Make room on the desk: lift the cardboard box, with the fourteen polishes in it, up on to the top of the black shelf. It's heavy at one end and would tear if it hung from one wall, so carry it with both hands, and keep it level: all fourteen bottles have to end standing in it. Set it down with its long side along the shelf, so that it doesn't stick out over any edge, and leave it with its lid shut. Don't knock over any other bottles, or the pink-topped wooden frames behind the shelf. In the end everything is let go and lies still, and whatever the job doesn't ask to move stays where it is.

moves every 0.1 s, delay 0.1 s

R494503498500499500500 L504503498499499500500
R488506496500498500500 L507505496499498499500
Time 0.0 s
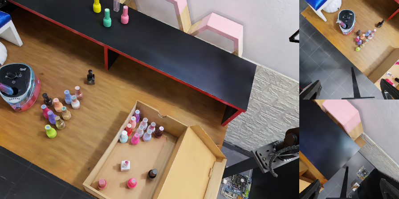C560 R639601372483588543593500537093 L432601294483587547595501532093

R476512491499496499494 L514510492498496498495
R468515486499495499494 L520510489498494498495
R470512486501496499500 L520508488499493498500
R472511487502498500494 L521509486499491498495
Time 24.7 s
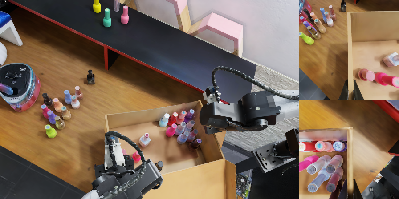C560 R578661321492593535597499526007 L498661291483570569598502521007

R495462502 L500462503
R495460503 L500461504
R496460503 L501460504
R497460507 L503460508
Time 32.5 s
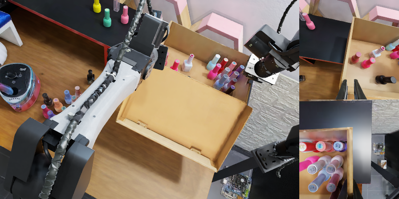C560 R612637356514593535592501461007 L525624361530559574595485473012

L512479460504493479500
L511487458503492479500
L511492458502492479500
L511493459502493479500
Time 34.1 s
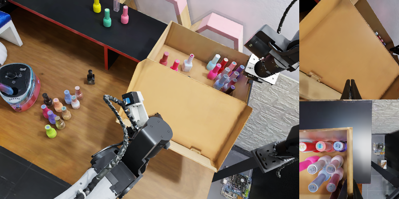C560 R612637356514593535592501461007 L529635313536547581577436503004

L505505459499493482500
L505502469499494485500
R500500500500500499517 L503504472498492484496
R500500500500500499517 L504508471498491483500
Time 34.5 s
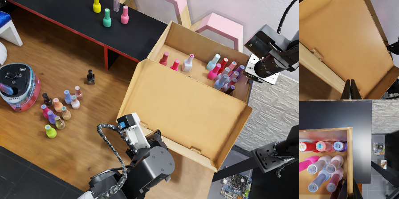C560 R612637356514593535592501461008 L530638301537543583566425510002

R500499500500500499514 L504515465497492482500
R501494498 L505523473497492481500
R501489497 L505527486497491480500
R501485497 L508533492497491480500
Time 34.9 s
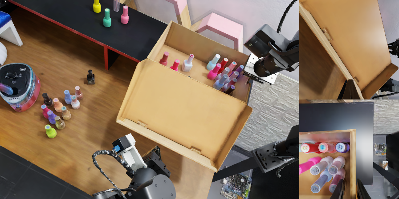C560 R611637357513592537592503461022 L531644292537541583556418516000

R500485497 L509521495498494484500
R500478497 L513518498499495483500
R501473495498499499500 L515517502499495481500
R501465495 L516532501498496482500
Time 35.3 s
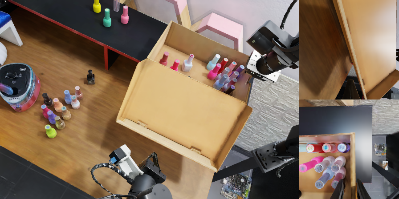C560 R611633357513592537592503461022 L531656291534539586541412524000

R502475494498499498500 L512523498498498486500
R504479494500495497500 L518512509500499485500
R505483494501491496500 L524505519500499483500
R504481495503490498500 L524510521500500487500
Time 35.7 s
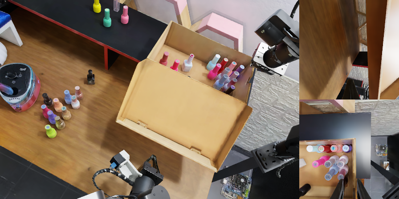C560 R611626358511591539592505462022 L533667293533539586531409529000

R503476497507486500500 L527510526499501489500
R502474498510482501500 L531505529499503489500
R500478499510483501500 L529503525499504491500
R499481499511480500494 L522492514500505494500
